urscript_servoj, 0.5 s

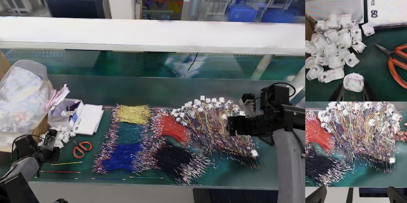R joints -13 76 98 -84 -5 -11, 276 -355 303, 46 -1 -89, -1 -100 1, 92. L joints 37 75 33 -9 16 37, 281 466 61, 63 13 -76, -3 -98 -20, 30. Camera -70 -17 820, 68 0 -74, 2 -100 2
servoj([-0.2211, 1.3345, 1.7161, -1.4659, -0.0809, -0.1886]) # right
rq_move(0) # right
servoj([0.6385, 1.3140, 0.5757, -0.1610, 0.2839, 0.6394]) # left
rq_move(171) # left

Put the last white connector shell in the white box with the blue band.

servoj([0.3498, 1.3877, 0.8782, -0.5379, -0.0320, 0.8042]) # left
rq_move(180) # left
